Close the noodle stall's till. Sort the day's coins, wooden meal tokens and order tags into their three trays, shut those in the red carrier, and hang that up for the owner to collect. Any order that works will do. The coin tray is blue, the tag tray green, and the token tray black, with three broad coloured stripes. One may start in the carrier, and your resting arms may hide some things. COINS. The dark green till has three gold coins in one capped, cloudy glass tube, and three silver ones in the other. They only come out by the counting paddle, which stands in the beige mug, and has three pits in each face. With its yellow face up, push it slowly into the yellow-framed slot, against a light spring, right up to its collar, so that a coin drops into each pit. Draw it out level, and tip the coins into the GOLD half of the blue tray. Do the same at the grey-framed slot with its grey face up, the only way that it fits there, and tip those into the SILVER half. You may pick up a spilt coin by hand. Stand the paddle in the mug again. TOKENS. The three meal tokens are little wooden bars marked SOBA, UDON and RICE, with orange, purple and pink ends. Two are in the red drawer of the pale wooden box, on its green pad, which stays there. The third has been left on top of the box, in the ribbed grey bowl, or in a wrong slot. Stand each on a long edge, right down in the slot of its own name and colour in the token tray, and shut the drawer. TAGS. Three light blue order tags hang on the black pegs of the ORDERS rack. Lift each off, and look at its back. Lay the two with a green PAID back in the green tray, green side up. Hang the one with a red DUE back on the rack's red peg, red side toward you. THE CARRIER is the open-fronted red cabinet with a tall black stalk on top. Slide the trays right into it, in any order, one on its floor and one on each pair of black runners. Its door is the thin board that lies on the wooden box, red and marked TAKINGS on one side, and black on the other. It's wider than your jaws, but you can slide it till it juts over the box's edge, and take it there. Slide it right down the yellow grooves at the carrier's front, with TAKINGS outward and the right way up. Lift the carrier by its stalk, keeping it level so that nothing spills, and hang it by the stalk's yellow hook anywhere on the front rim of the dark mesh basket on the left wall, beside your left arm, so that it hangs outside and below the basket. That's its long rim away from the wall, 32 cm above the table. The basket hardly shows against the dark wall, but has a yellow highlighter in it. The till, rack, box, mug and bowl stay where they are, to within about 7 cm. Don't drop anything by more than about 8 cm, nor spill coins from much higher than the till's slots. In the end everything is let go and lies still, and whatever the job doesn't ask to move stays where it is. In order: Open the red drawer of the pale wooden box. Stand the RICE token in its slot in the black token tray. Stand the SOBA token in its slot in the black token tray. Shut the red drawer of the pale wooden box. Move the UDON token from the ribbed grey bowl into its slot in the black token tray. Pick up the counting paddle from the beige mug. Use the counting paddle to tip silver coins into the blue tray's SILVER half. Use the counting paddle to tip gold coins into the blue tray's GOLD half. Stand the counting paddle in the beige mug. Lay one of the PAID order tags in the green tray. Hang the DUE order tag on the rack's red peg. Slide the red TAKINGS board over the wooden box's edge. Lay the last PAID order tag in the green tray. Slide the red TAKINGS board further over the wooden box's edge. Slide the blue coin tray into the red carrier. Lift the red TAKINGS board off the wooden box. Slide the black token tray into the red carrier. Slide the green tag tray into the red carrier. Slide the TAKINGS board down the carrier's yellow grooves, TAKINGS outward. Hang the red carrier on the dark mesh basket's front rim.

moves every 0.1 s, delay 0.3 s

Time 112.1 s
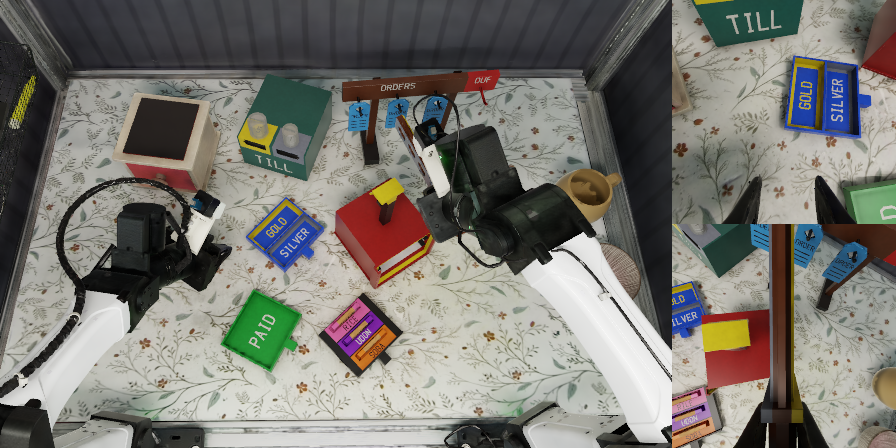C567 R538670336489581557589483542018 L451709330541573555584493447035

R464495505503506517490 L482491482502493489500
R465494508502506518490 L483492480502494489500
R465490509502506520490 L481494477502494488500
R459486509501505523490 L474493472503493487500
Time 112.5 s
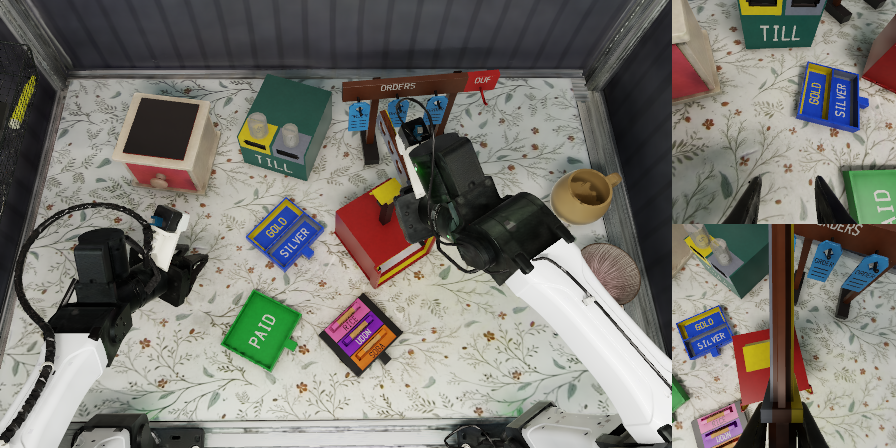C567 R530669336482578560593493537018 L444706325541565563588489454035

R464484507502503520490 L485494479502496490500
R462483507502503520490 L488493479502498489500
R460482507501504522490 L486494476502498488500
R454484507500504524490 L477493471503494486500
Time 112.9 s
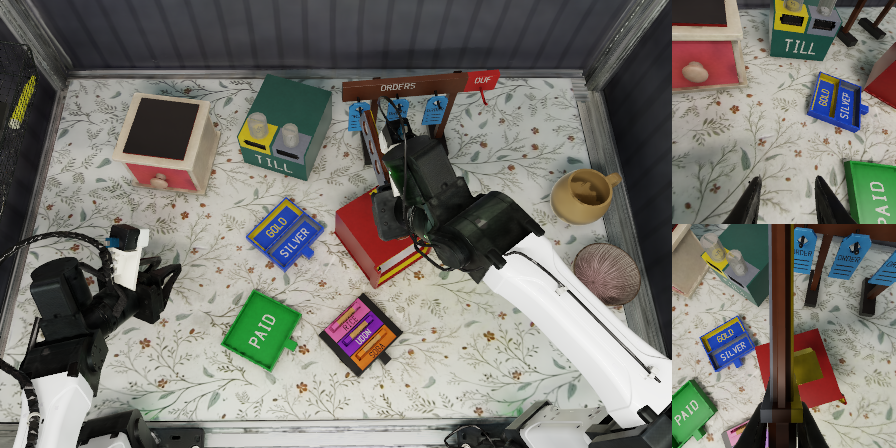C567 R520673337476578558595507530018 L433701318539556574592482465035

R464484507501503520490 L489494478502498489500
R461484507500504521490 L499487480503500488500
R455483507499504524490 L502479480505499486500
R454482507500504524490 L496475482506496487500
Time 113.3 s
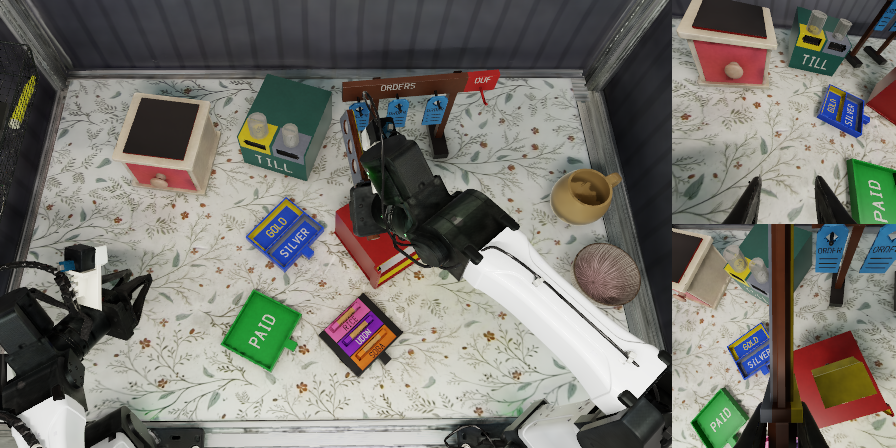C567 R512674337469577556595519526018 L424697313535549580593476473035

R452484506499504525490 L513470490506496487500
R452483506498504525490 L532468499506498486500
R453482507499504525490 L538472503503496484500
R453481507499504525490 L532474507501492485500
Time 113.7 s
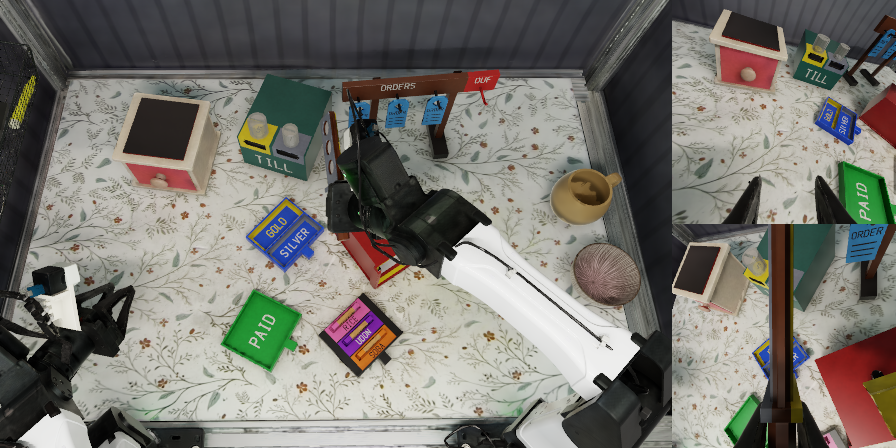C567 R501676338460575553592535519018 L420692306532541586593468481035

R455480506499504525490 L521477513498488485500
R455479506499504525490 L517475518498486487500
R461477506501503522490 L506475518501484490500
R461477507501502522490 L506471521502482492500
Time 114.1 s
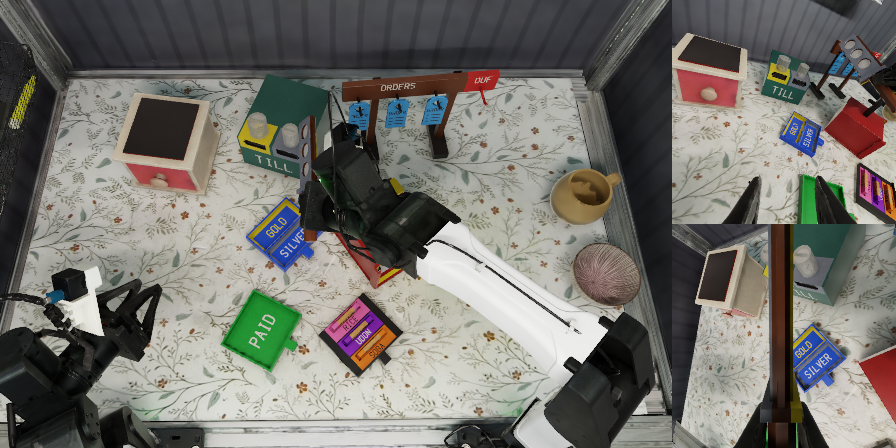C567 R490679338452571551586550512018 L435683304541531586588463472035

R459476507501502523490 L510467524503482493500
R456477507500503524490 L519465526503484493500
R462477505500502521490 L511468525504483493500
R463476505501502521490 L508466526505481492500
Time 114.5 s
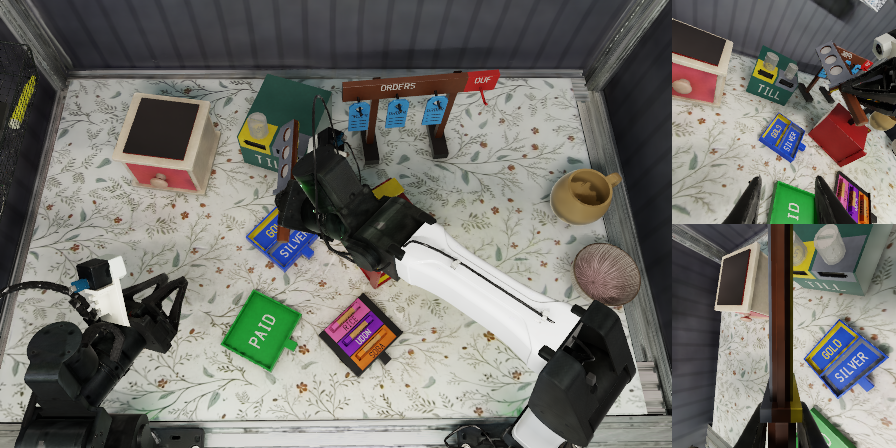C567 R481681339445567550579561505018 L445680306541532585586455476035

R466474507501503521490 L508464525507482492500
R467473508502503521490 L514463523507486492500
R471474506502502519490 L510467520507488492500
R477474506503501517490 L504475520506489493500
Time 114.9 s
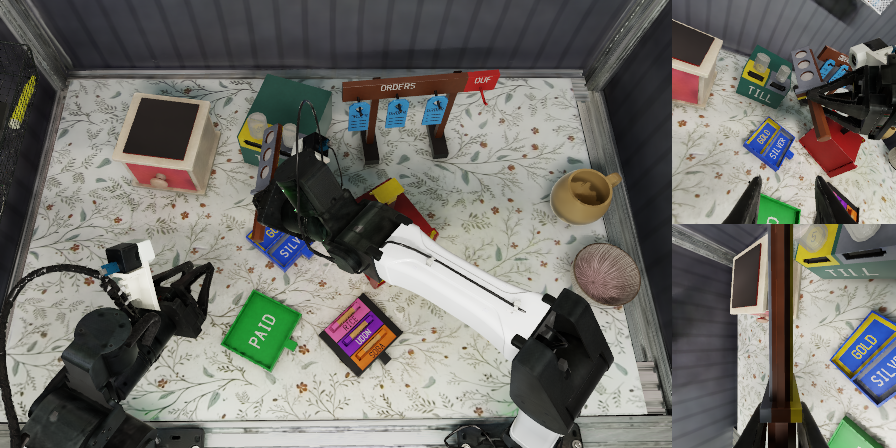C567 R472683340439562549571571498018 L454677311537534586586453481035

R482472506504500515490 L501480520506491494500
R484473506505500513490 L502484520505493495500
R486474505505500512490 L503485518505495496500
R487476504505499510490 L502483514505496496500
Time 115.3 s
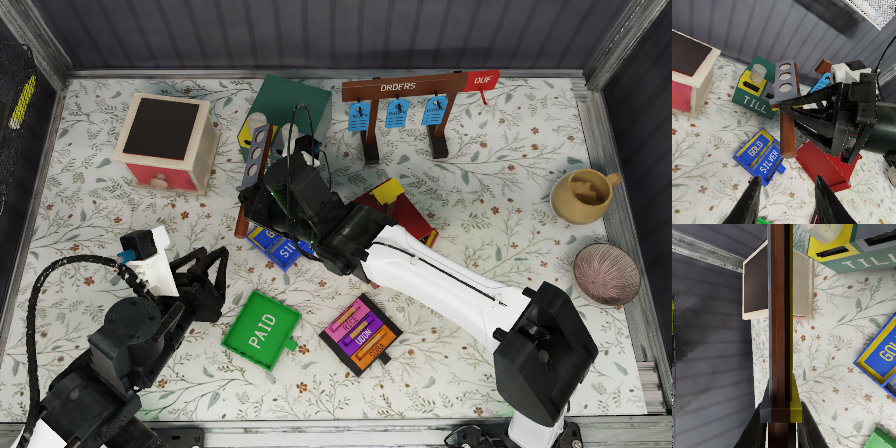C567 R467683341435557550563577493018 L459673315532532589586452486035

R488477503505499509490 L501483513505496496500
R489478502505498509490 L500485513505497496500
R490477502505498508490 L501487514505497497500
R490477501505498508490 L502489514504498497500
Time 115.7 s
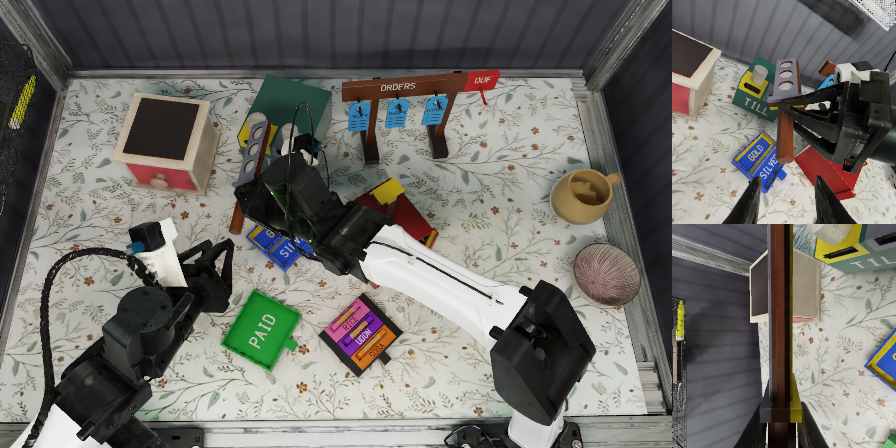C567 R466682342434555551560580492018 L460675318531533589587452488035

R492480501504499507490 L503489511504498497500
R493483501504499506490 L503488508504499497500
R496487501503499504490 L502487506504499498500
R499492500 L502488506504499498500
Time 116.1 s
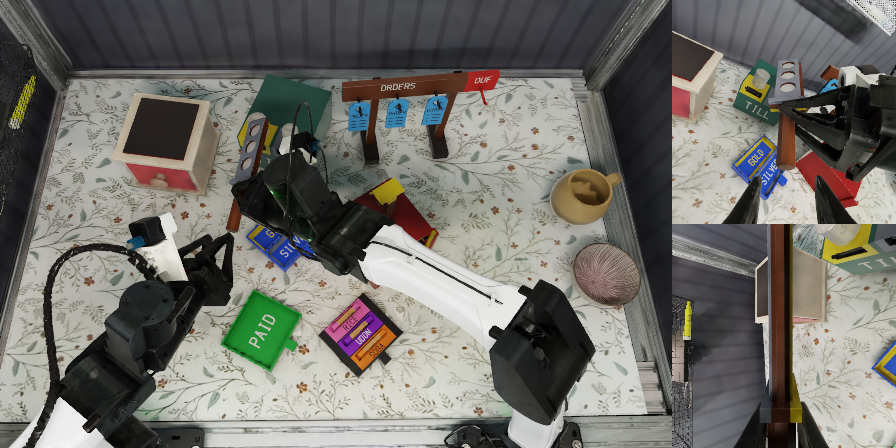C567 R465681342433553552558581493018 L460675320530532590587451489035

R500495500 L501488506504499498500
R501497500 L501488506504499498500
R502498500 L501489505503499498500
R502498500 L501491503502499499500
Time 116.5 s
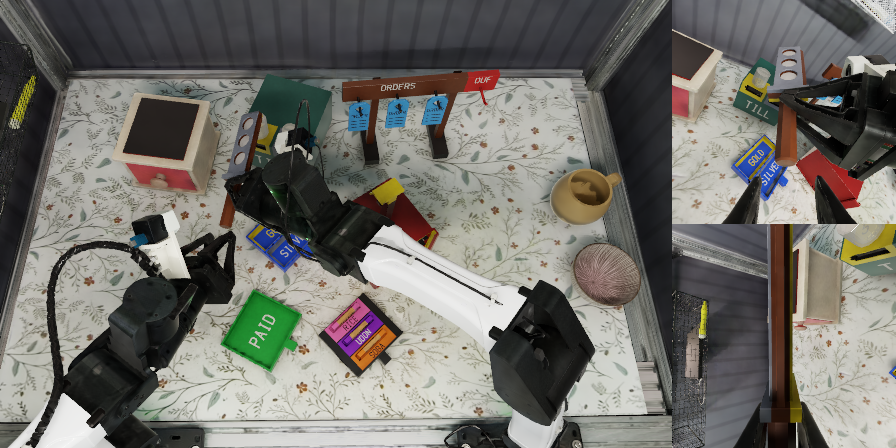C567 R463677343429548553554584496018 L460675321530533590587451489035

R502499500 L500492502
R502499500 L499496501
hold
hold
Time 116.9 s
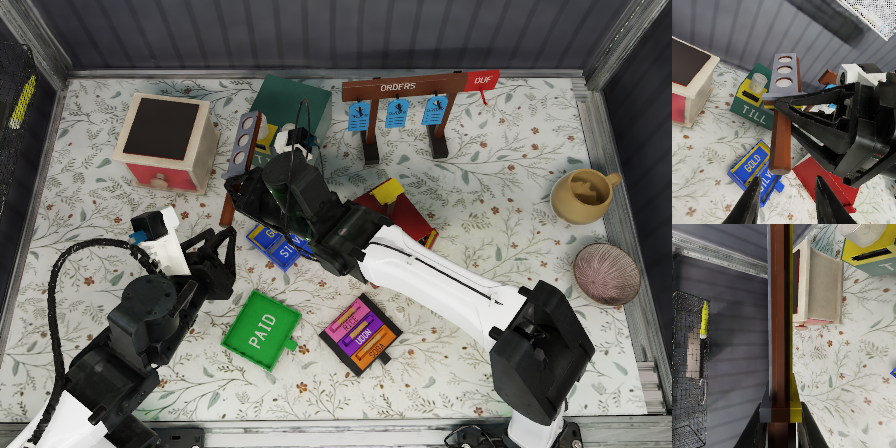C567 R462677343429547553554584496018 L461673322530530591586450488035

L499502500
hold
hold
hold
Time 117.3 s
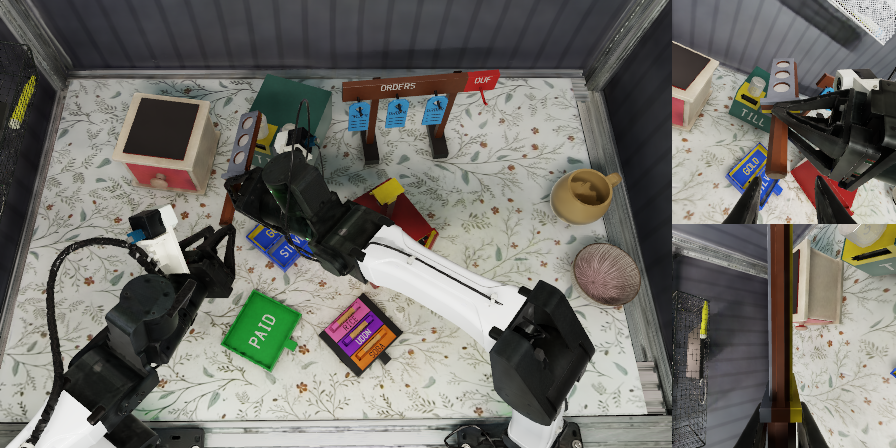C567 R462677343429547553554584496018 L461672322530529591586450488035

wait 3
L499509504
L498516508499502501500
L499517514500503500500
L502517515500505499500
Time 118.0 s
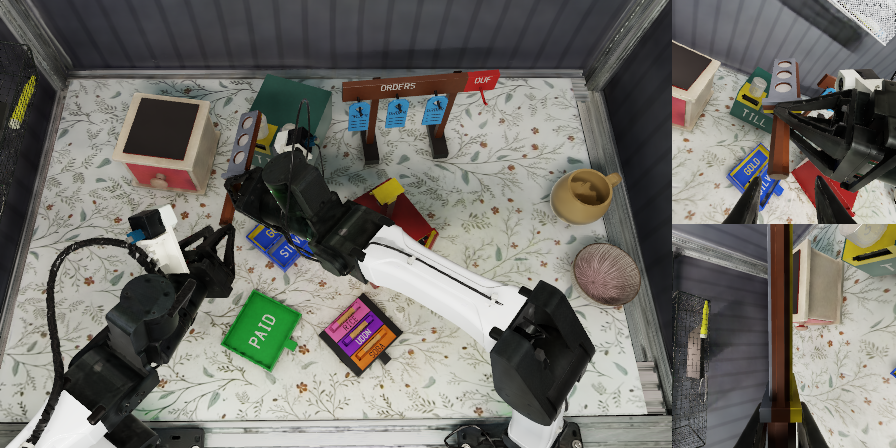C567 R462677343429547553554584497018 L460672323529529591586450489035

L506513511500506498500
L509503510502505497500
L509496510503504496500
L509497510503503497500
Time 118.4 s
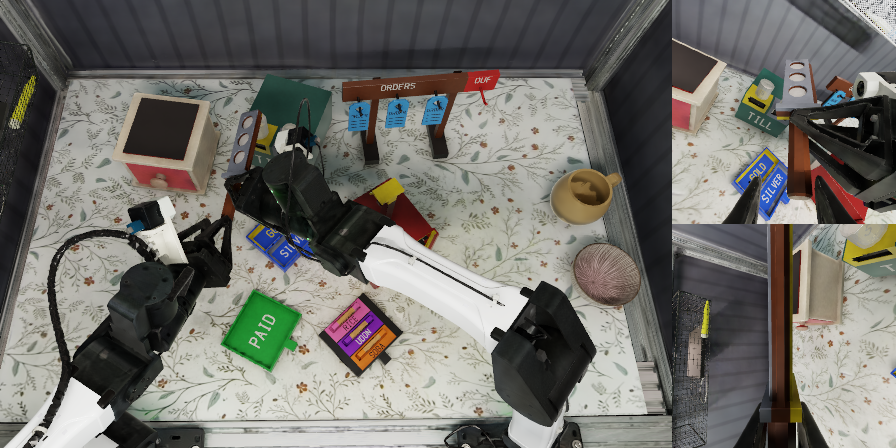C567 R463676343429547553554584497018 L459676327528530591586450490035

L508497510502502497500
L506494508503502497500
L505492505503501497500
L503491503503501497500
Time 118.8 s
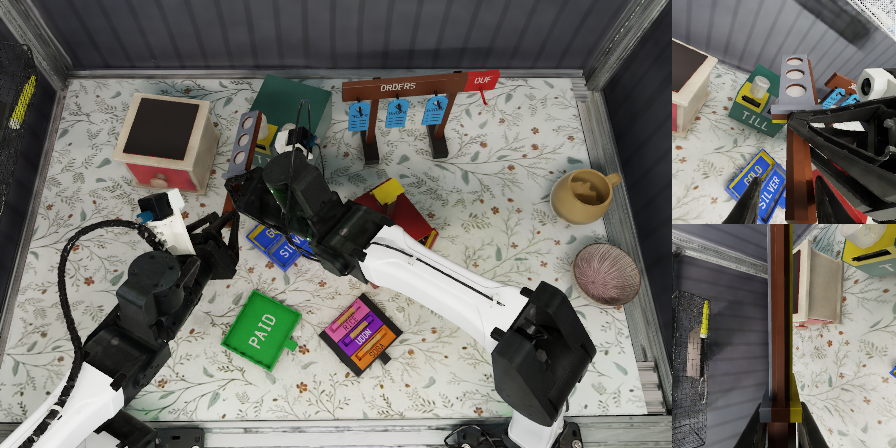C567 R463676343429547553554584497018 L461677331530530590585449488035

L503492502503501497500
L503493501502502497500
L503494501502502497500
L502496500
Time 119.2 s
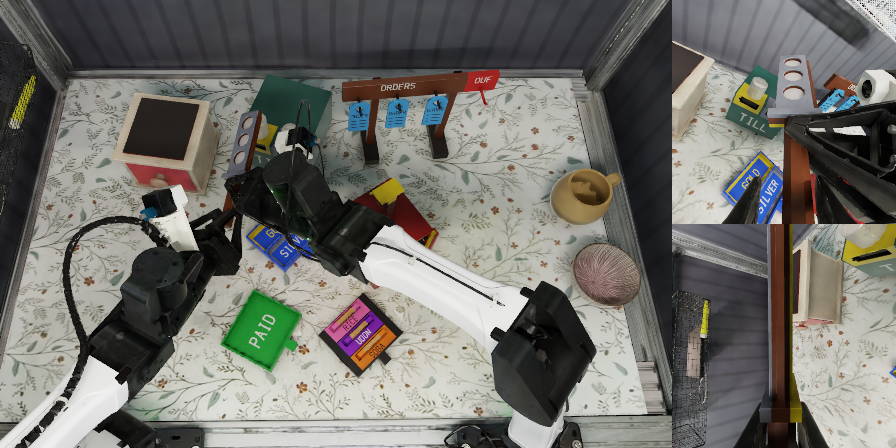C567 R463676343429547553554584497018 L462677332531529590585449488035

L501497500
hold
hold
hold
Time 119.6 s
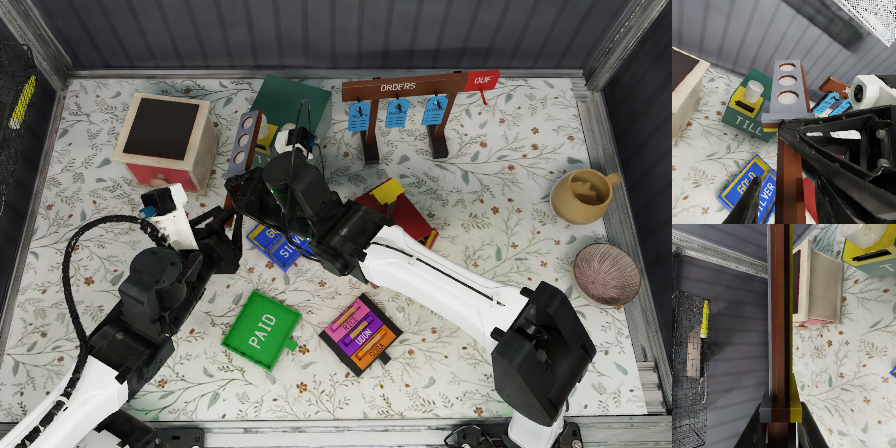C567 R463676343429547553554584497018 L462676332532527591584448486035

hold
hold
L500501500500499500473
L500501500500499501473
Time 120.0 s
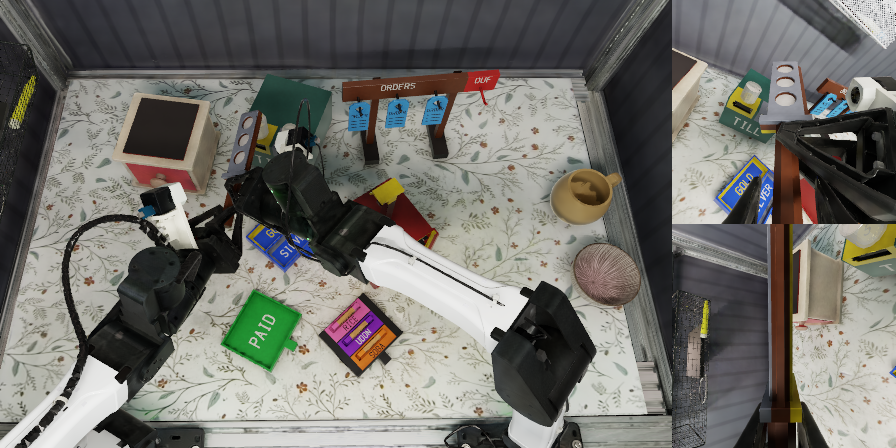C567 R463676343429547553554584497018 L462675332533527591583447485035

L500501500500500501486
L500501500500500500491
L500501499500500500491
L500501499500500500491
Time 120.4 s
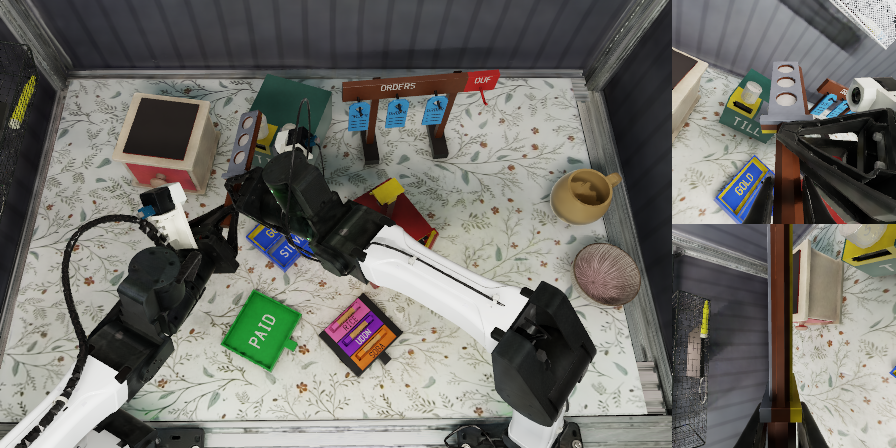C567 R463676343429547553554584497018 L462675332533527591583447485018

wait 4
R500501500500500500516
R500500499500500500516
R500500500500500500514
hold
hold
hold
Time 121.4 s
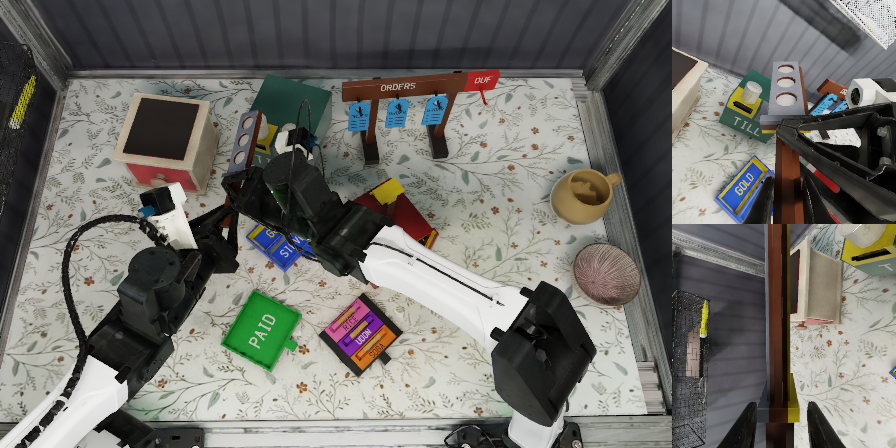C567 R463677343429548553554584497032 L462675332533527591583447486017

hold
hold
R507498496499501499500
R514497492499501498500
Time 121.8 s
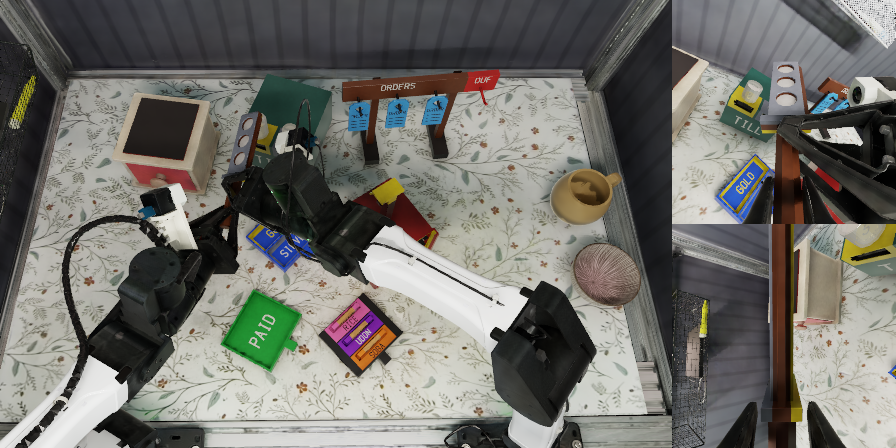C567 R463677343429547553554584497032 L462676332533527591584447486017

R527492490
R536488489500501497500
R540483494499501497500 L501507498499501503490
R540481499499500496500 L502515496499501505490
R534486501498500496500 L503519495498502506490
R528488499498498496500 L502526494500503512490
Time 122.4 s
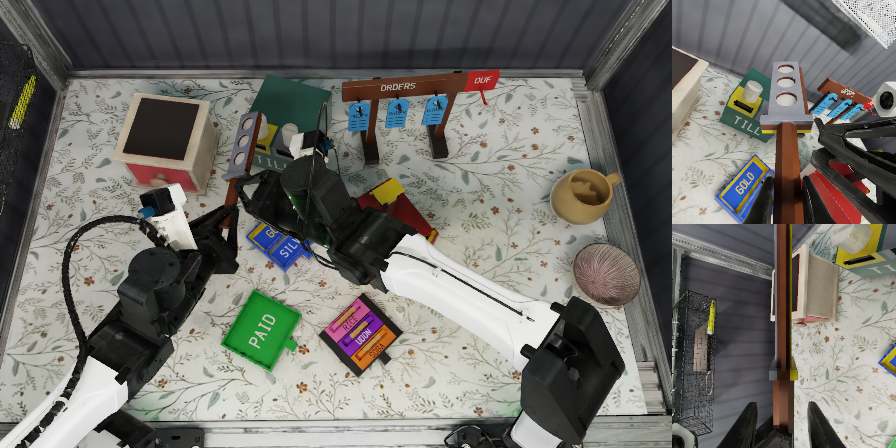C567 R470671339429546554553584497032 L462676332533527591583447486017

R524485498498497497500 L501531493502504517490
R516490497497497498500 L501539492503505522490
R510492498498497498500 L501543492504506525490
R503495497498497499500 L501530496504505520490
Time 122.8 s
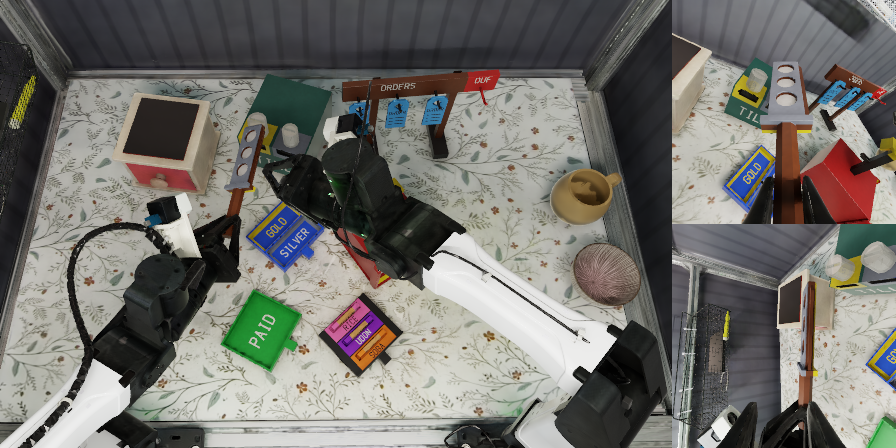C567 R481662340430545555553585497032 L462682330533531589586451485017

R501499498499498498500 L501527497506505521490
L501526497507506521490
R501498501 L501523497506505518490
R501498501 L500524498505505519490
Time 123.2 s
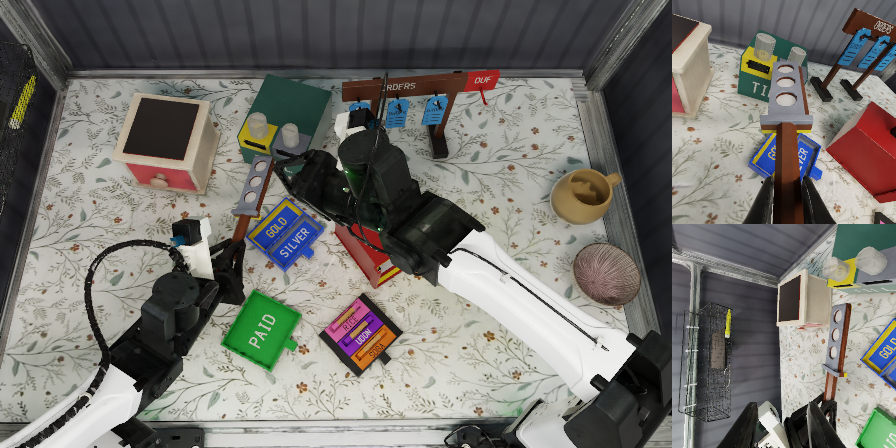C567 R484660339429546553553585497032 L462697326531538587593470480017

R501497501 L501519500506505517490
R501498501 L502518501506505516490
L503510507505503511490
L504498513506502506490
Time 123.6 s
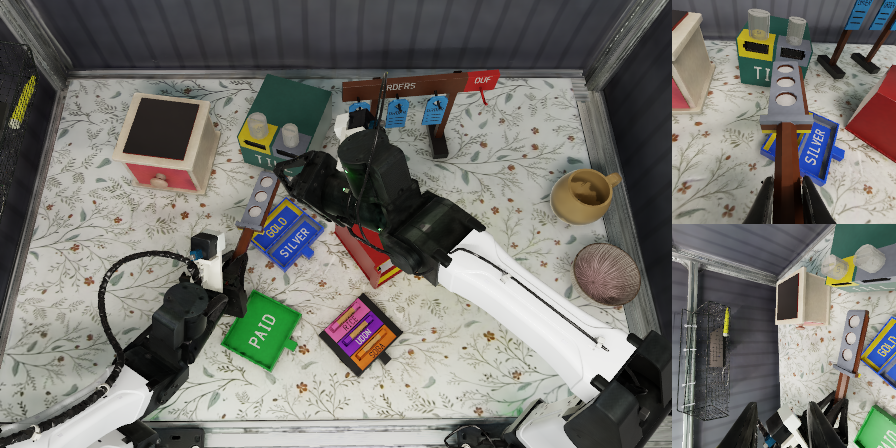C567 R484660339429547553554584497032 L462706324529541586596487474017

L506490517506501503490
L506488518506501501490
L507487518505501501490
L505489515504500501490
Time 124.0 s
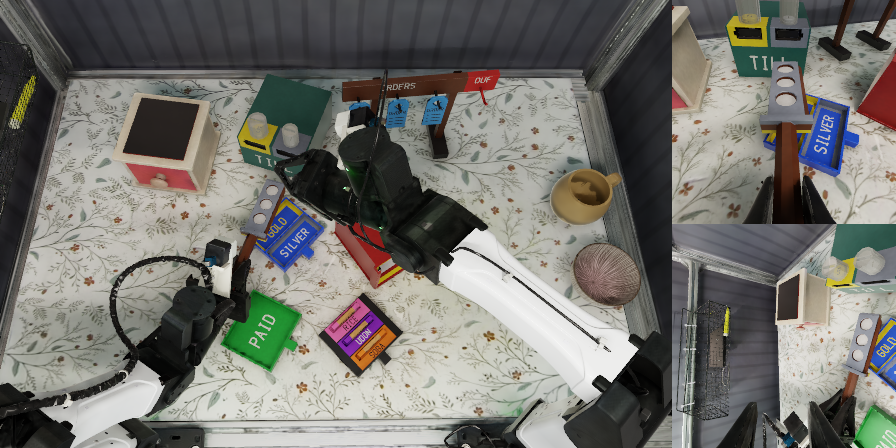C567 R484660339429547553554584497032 L462712325528543586595497470017

L505492514
L505494514
L505495515
L504495513
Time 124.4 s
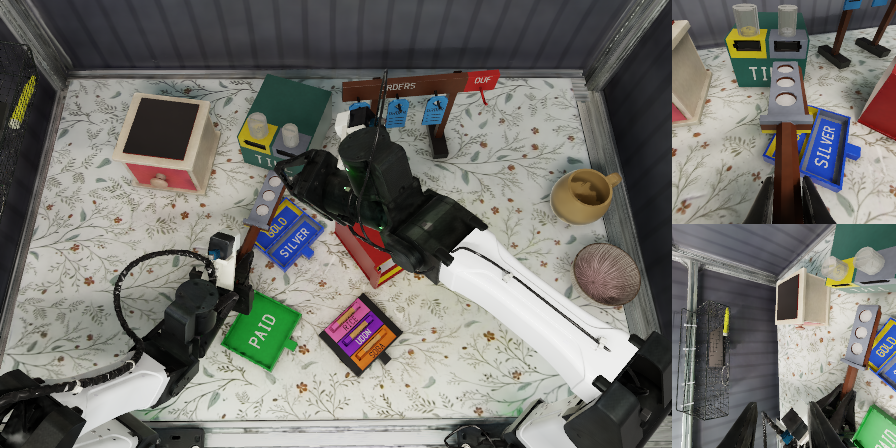C567 R484660339429548553554584497032 L464710328528540587595498470017

L504494510
L503495508
L503496507
L503496507
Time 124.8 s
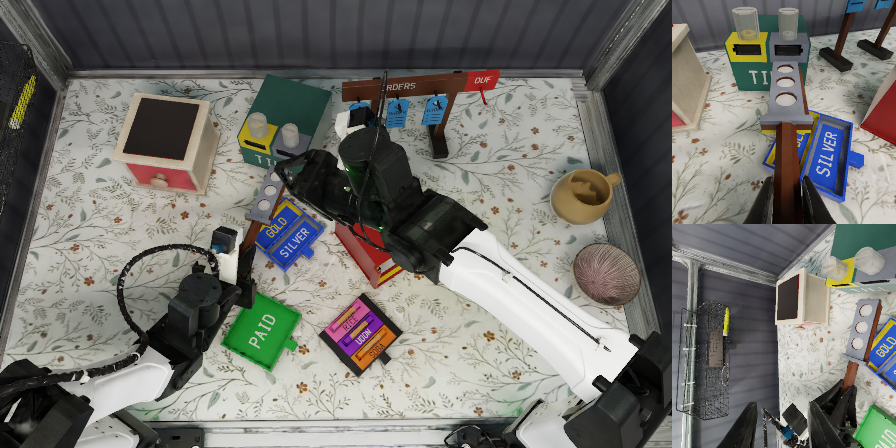C567 R484660339429548553554584497032 L464710330527540587596499471017

L503496507
L503496506
L502497503
hold
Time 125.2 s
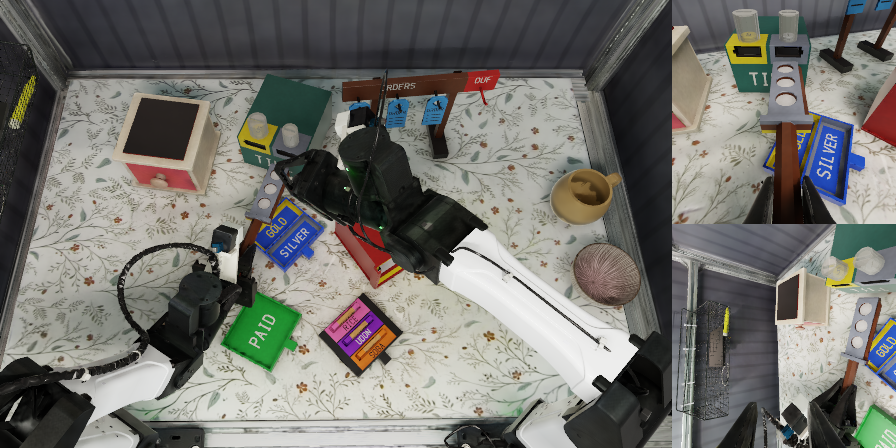C567 R484660339429548553554584497032 L464710331527540588596499471017

hold
hold
L501501503
L502501505501500499490
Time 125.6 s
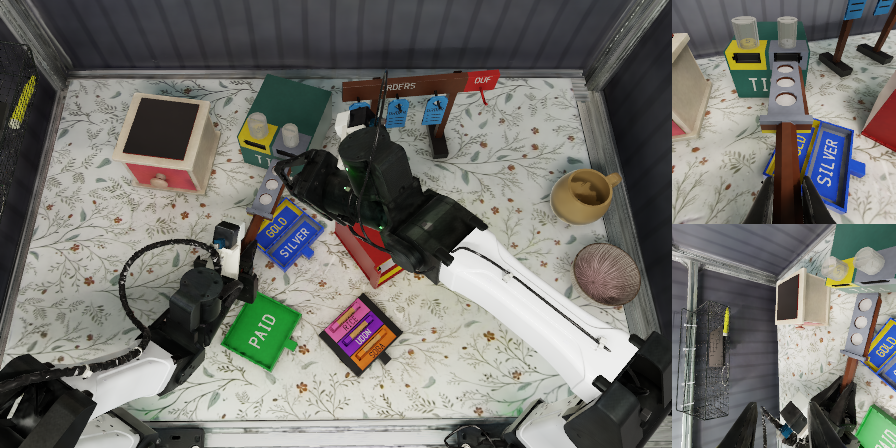C567 R484660339429548553554584497032 L465709332527539588595500470017

L503501506
L503499507
L504497508502501499490
L504495507
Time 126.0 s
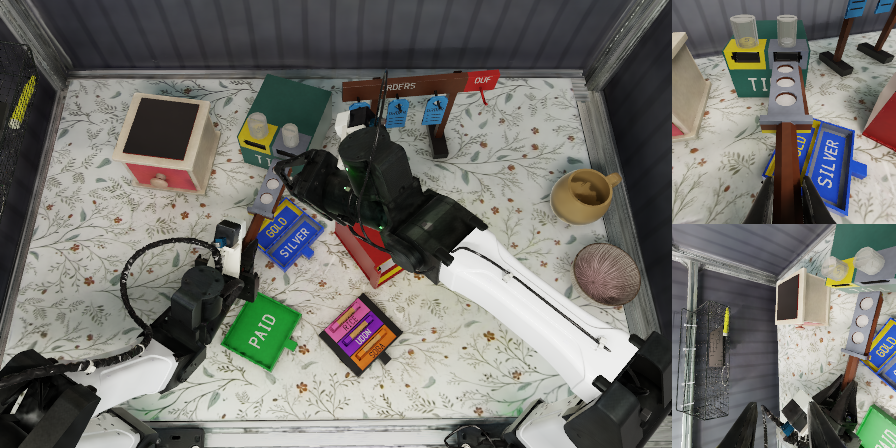C567 R484660339429548553554584497032 L465709333527539588595500470017

L502497504
L501498501
hold
hold
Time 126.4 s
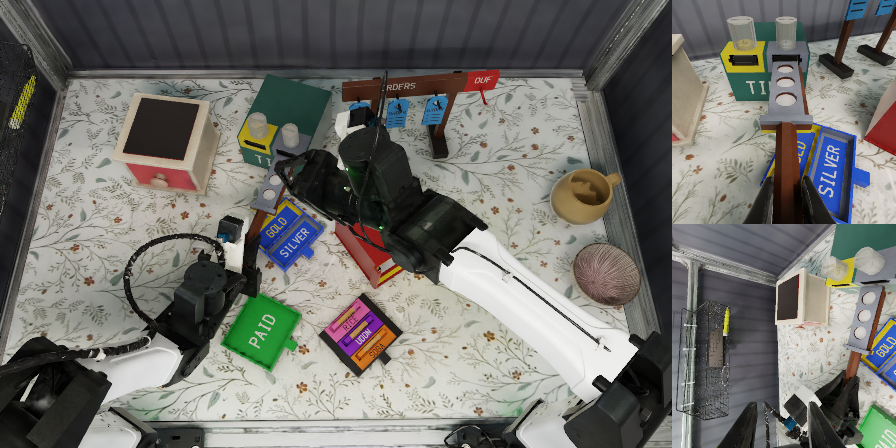C567 R484660339429548553554584497032 L466709335528538588595500470017

hold
L500500501
L500500502501499500490
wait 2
L501498501
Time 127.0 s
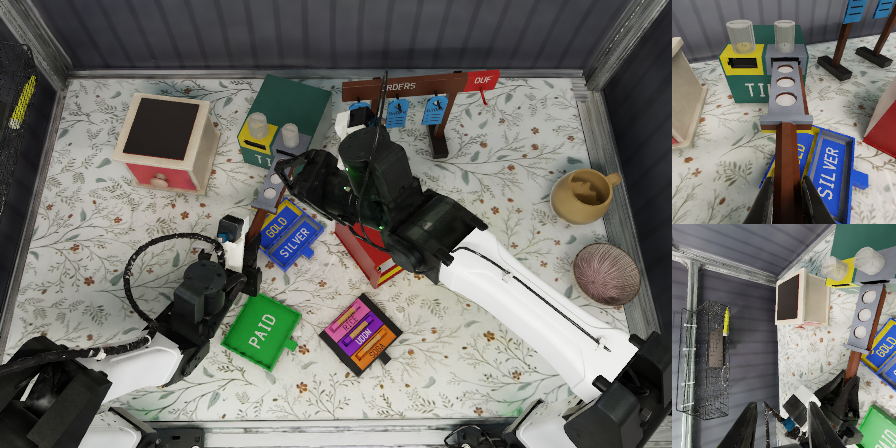C567 R484660339429548553554584497032 L466709335529537588595500469017

L501498501
hold
hold
hold
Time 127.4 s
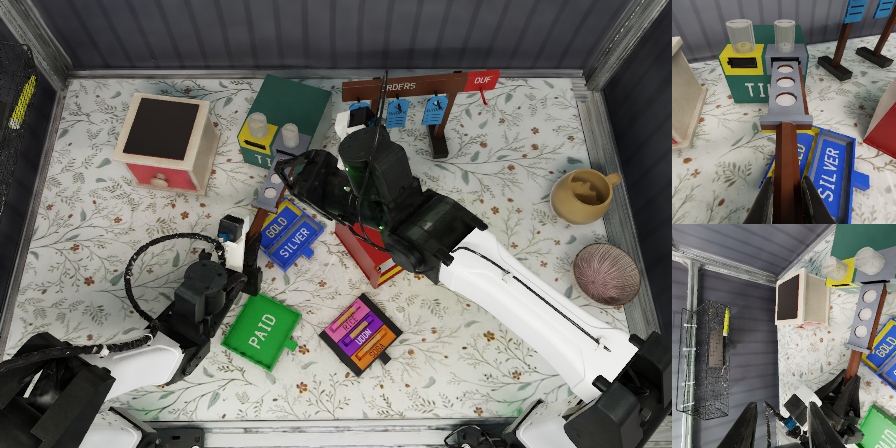C567 R484660339429547553554584497032 L467709335529537588595500469017

hold
hold
hold
hold
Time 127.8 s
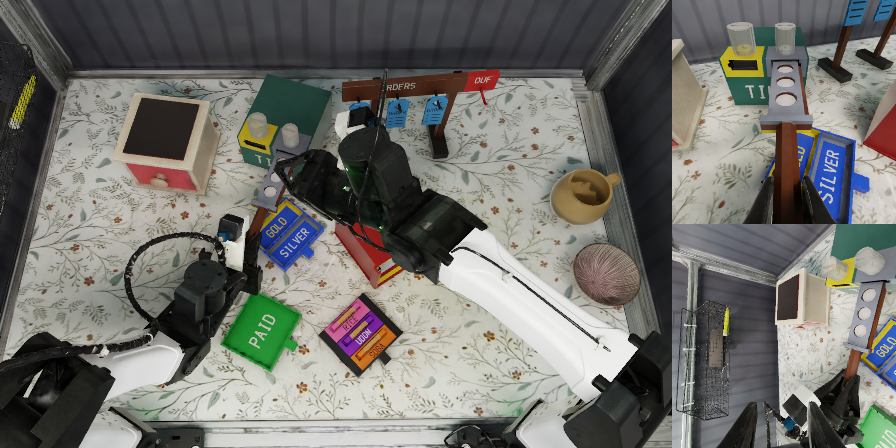C567 R484660339429547553554584497032 L467709336528537589595500470017

hold
hold
L500501499
L501501499
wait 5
L501500498
hold
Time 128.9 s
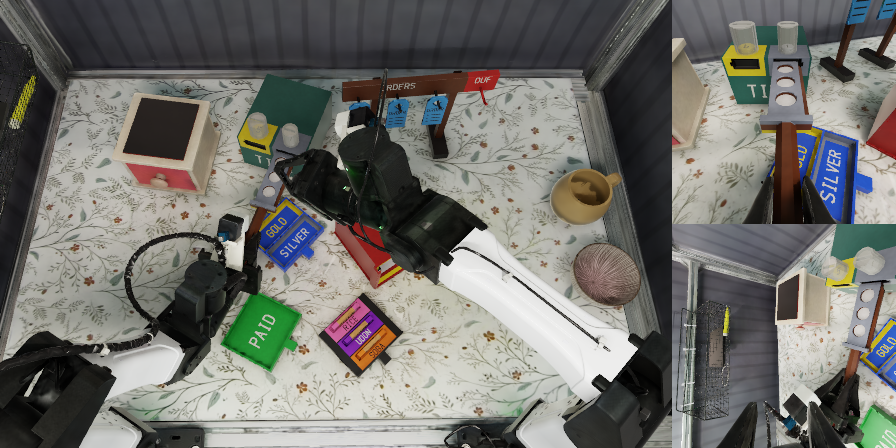C567 R484660339429547553554584497032 L466709336527537589596500470018

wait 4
L499501502
L498502506
L499501509
L502500510
L502497510
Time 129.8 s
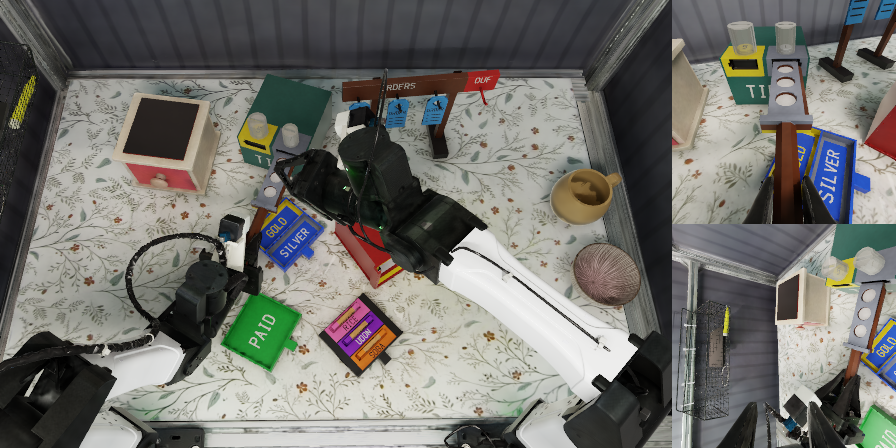C567 R484660339429547553554584497032 L467709336528537589595500470018

L502497509
L501499509
L502499506
L503498503
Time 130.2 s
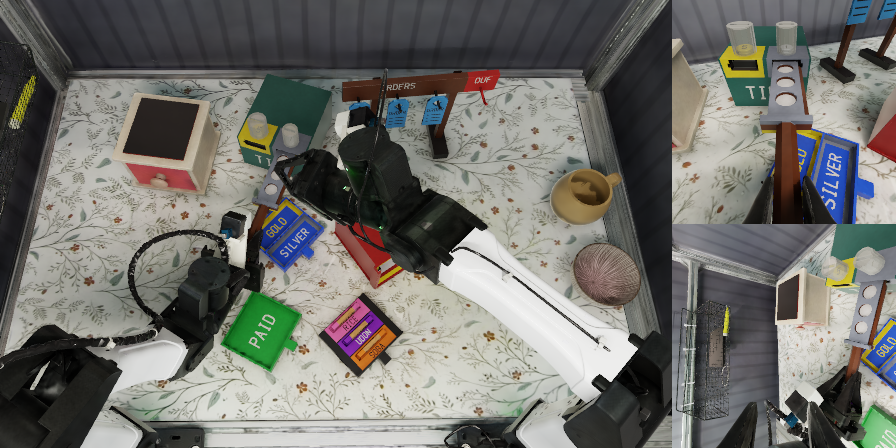C567 R484660339429547553554584497032 L467709337527537589596500471018

L502498502
L502498502
L501499503
L501499503
